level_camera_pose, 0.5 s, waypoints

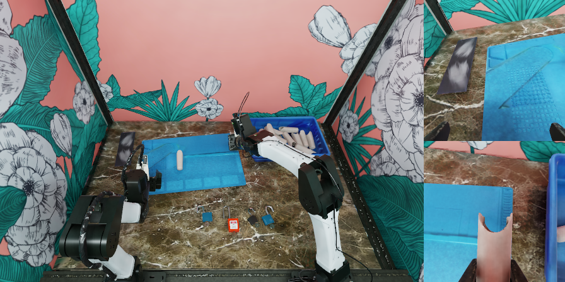R 110 772 636, -15 75 65, 99 5 16, 28. L -268 810 502, -17 43 89, 98 19 10, 96. Camera 891, 1 77 64, 100 -1 0
R528693409485575565599505516028 L433703376483543589598519510096

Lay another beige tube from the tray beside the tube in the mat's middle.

R478700401473566570596526513008
